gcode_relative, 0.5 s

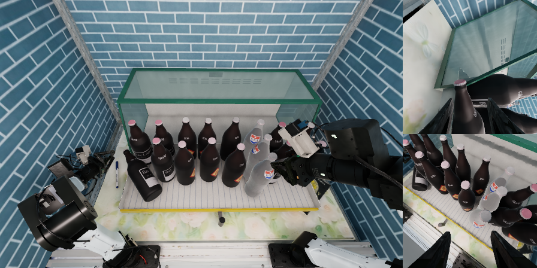R 192 -175 387, 58 39 -71, 56 -83 1, 59. L 360 450 151, 86 -47 -21, 2 -38 93, 49. Camera -61 61 798, 65 -2 -76, -1 -100 1

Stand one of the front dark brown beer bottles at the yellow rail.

T1 G91 G1 X0.0 Y0.0 Z0.0 A0.0 B0.0 C0.0 S59.4
T2 G91 G1 X1.1 Y-0.2 Z-2.6 A0.0 B0.0 C-0.2 S48.0
